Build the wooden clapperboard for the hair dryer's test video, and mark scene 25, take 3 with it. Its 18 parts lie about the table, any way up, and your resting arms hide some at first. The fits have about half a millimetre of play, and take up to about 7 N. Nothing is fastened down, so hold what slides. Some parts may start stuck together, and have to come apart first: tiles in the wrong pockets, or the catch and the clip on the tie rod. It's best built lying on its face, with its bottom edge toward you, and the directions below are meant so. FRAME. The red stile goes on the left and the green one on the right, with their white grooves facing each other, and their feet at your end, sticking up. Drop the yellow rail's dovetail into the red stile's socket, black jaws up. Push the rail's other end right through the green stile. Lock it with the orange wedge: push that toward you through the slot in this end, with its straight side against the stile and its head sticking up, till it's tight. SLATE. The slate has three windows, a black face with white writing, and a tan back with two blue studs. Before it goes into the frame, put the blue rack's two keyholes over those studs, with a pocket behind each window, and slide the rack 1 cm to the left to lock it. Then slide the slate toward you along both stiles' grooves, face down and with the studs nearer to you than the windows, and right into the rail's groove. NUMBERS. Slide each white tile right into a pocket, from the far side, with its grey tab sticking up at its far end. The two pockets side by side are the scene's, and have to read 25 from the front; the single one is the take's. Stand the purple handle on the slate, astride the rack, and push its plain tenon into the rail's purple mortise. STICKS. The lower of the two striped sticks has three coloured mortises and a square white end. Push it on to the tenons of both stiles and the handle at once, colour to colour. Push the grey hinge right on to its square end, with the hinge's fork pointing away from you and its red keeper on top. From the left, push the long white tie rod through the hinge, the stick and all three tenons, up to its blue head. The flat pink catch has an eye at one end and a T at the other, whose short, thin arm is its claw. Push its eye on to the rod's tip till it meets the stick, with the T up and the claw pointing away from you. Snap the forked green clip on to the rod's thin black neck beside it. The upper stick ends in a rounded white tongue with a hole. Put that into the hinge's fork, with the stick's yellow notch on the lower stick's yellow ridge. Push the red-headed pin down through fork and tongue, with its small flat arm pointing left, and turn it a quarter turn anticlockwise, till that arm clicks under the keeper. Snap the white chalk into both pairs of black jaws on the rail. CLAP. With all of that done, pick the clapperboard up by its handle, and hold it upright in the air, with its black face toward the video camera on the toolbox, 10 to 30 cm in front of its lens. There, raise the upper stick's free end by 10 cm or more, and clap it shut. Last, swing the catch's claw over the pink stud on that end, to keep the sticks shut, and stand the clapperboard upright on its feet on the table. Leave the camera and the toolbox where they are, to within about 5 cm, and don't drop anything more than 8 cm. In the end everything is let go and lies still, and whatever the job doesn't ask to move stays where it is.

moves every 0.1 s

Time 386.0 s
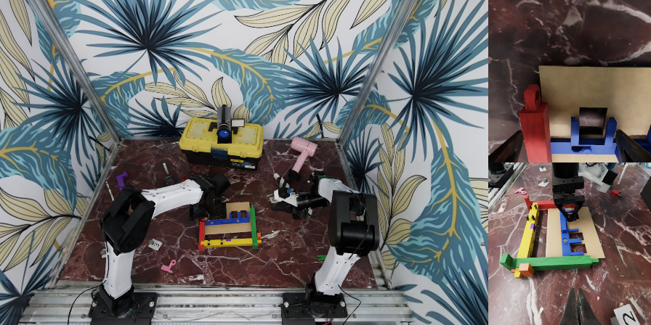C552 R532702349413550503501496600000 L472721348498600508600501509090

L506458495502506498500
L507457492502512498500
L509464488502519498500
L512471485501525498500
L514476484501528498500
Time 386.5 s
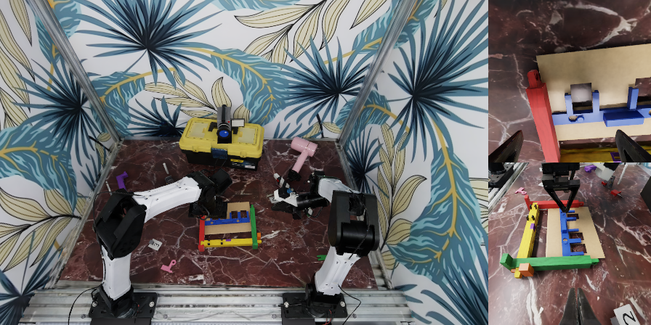C552 R532702349413550503501496600000 L474713346499600508600502494090

L515478485500530497500
L515479484500530496460
L516480484500530496460
L516481484501530496467
L516483483501531496487
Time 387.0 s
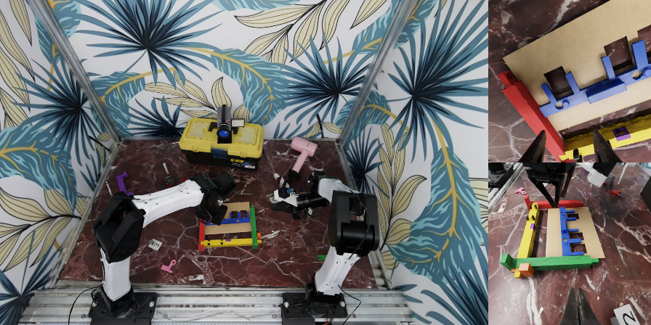C552 R532702349413550503501496600000 L478712341501600507592502462042

L515484483501531495493
L514486482501531495500
L514488482501531495500
L516489483501531495500
R492504506496497493500 L517490484501531494500
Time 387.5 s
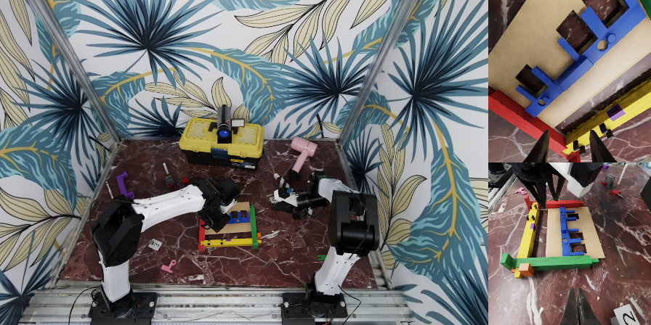C552 R532702349414550503501496600000 L481711336503600506574501433039

R484507513492494487500 L517490484501531494500
R477510519489492481500 L517491483502531494500
R474513519487492477500 L517491483502531494500
R476515516486495474500 L518492483502531493500
R478517515486497471500 L518493484502530493500
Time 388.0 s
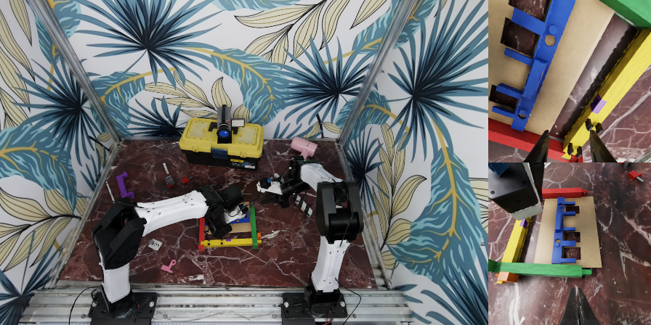C552 R522705358426566488489505599000 L485713330505600504547501412039

R478517515488498470500 L518494484502530492500
R477517515490499469500 L519495484502531492500
R476517515492500468500 L519497484502531492500
R476517515494501467500 L520497484502531492500
R475517515497503467500 L516495487501523493500
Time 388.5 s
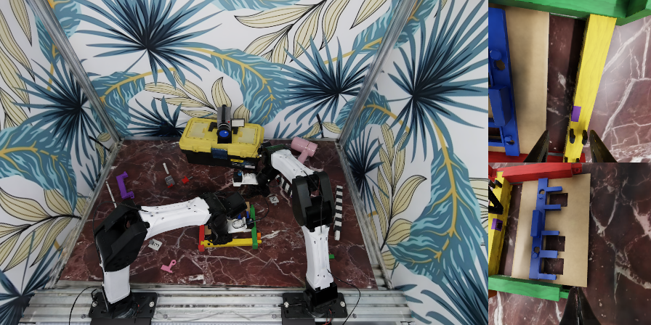C552 R508710366452585479486517598000 L488716326509600502515501401039

R476516514500504468500 L513493491501515493500
R487513508500505475500 L510492494500509494500
R491512506501505478500 L508491495500506494500
R493512505501505481500 L508490495499504495500
R490512508503504483500 L508490495499504495500
